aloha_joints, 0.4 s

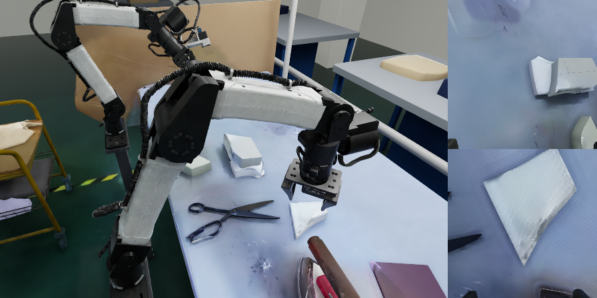R joints -5 116 101 -70 -6 -48, 409 -317 106, 9 10 -99, 69 -72 -1, 66. L joints 8 71 62 -45 35 5, 320 247 216, 56 -49 -66, -28 -87 41, 94. Camera 81 -664 570, 28 76 -59, 94 -34 0
[0.141, 1.232, 1.074, -0.779, 0.604, 0.079, 1.00, -0.085, 2.031, 1.762, -1.223, -0.105, -0.842, 0.71]

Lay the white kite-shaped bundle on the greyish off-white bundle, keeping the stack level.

[0.141, 1.232, 1.074, -0.779, 0.604, 0.079, 1.00, -0.070, 2.089, 1.566, -0.971, -0.103, -0.824, 0.71]
